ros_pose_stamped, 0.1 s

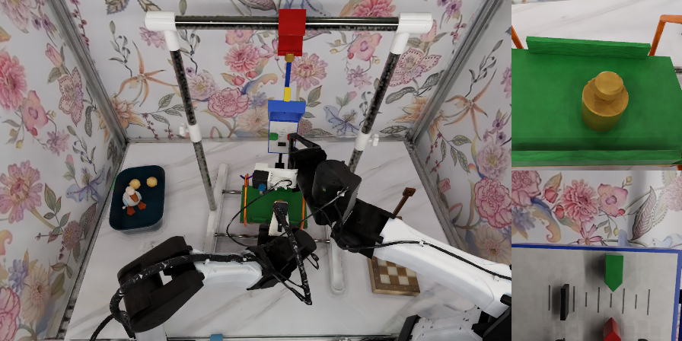R 347 -29 394, 97 25 -2, 2 2 100, 40. L 307 -5 115, 89 -6 -44, -8 -100 -2, 59. Camera -129 59 887, 64 0 -77, -1 -100 0
right_pose: {position: {x: 0.3468, y: -0.0292, z: 0.3943}, orientation: {x: 0.433, y: 0.570, z: 0.549, w: 0.432}}
right_gripper: {position: 0.0404}
left_pose: {position: {x: 0.3066, y: -0.0054, z: 0.1149}, orientation: {x: 0.849, y: -0.038, z: 0.527, w: 0.014}}
left_gripper: {position: 0.0593}

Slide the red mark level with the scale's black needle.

right_pose: {position: {x: 0.3507, y: -0.0282, z: 0.3972}, orientation: {x: 0.432, y: 0.566, z: 0.553, w: 0.433}}
right_gripper: {position: 0.0397}
left_gripper: {position: 0.0602}
